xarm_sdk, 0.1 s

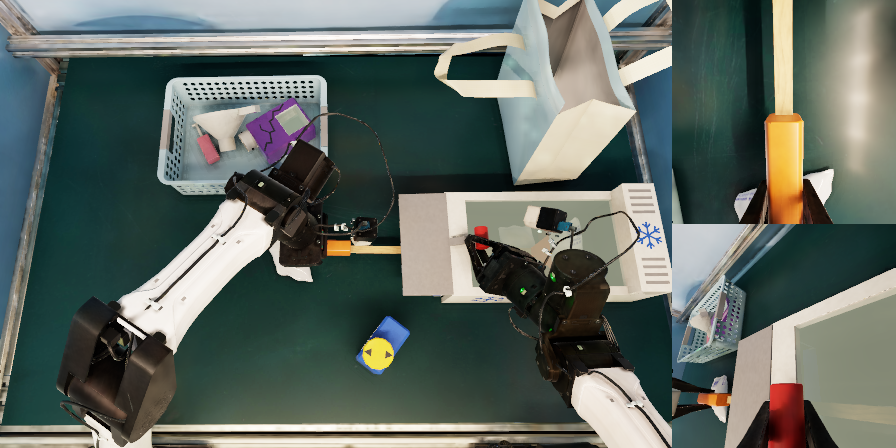R 342 -220 106, 74 45 -50, 0 -75 -66, 20. L 352 36 64, -1 -28 -96, -100 2 1, 22. Camera 150 -1 853, 29 1 -96, 0 -100 -1
right.set_servo_cartesian([342.2, -219.8, 105.6, -127.1, -33.6, -36.3])
right.set_gripper_position(183)
left.set_servo_cartesian([352.1, 35.7, 63.9, 179.5, -16.3, -90.9])
left.set_gripper_position(202)

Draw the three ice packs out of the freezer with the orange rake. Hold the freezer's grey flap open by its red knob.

right.set_servo_cartesian([347.1, -228.6, 111.3, -124.9, -33.6, -39.9])
right.set_gripper_position(0)
left.set_servo_cartesian([353.9, 48.0, 61.6, 179.7, -14.3, -90.8])
left.set_gripper_position(0)
